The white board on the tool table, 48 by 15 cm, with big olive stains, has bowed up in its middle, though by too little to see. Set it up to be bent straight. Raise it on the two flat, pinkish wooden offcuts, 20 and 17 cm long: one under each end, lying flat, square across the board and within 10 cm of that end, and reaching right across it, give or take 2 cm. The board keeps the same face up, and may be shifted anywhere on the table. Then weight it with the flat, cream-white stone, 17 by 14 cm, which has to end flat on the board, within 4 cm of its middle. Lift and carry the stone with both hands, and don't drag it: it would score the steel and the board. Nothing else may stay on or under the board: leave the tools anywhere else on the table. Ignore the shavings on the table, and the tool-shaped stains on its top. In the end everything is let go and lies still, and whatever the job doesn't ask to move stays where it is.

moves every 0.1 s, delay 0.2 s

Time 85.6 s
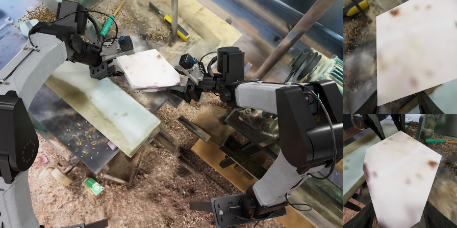C569 R512666339414543527528497596068 L474663348559578523523512403053

R466450464509479513490 L529470463495503481500
R464452464509478513490 L526473464497502481500
R456453462508476512490 L518476460496500481500
R453452465509476513490 L514476463496499482500
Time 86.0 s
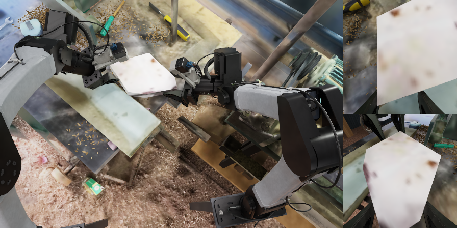C569 R508664334412543521522497598068 L470661340557577527530511405053

R449450471510476513490 L511474470497500482500
R446449477511476514490 L508472476499499482500
R441449482511476514490 L504473482500499482500
R438452482509475514490 L502477484499499482500
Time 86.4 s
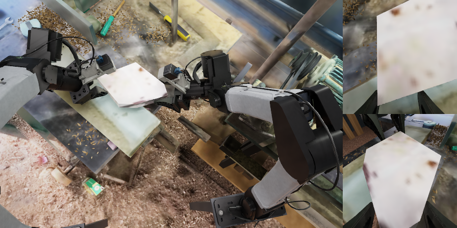C569 R500664328411545511512499599068 L461662330554578531540508409053

R436454484508475513490 L500480488499499482500
R434453485508475514490 L498480492499500482500
R447452484508478515490 L512478494500503482500
R449451483507479515490 L514477497502504482500
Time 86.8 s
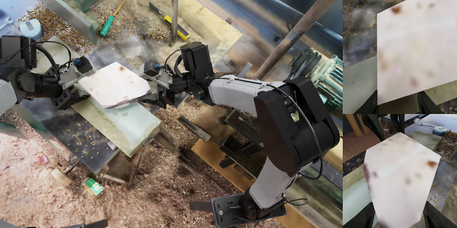C569 R487663329411545503502498600068 L449661327550578537551508414053

R448451483506479515490 L514476499502505482500
R444453484506478515490 L510479500502505482500
R446455483506479515490 L512481503503506482500
R454458484506481516490 L521484506505507482500
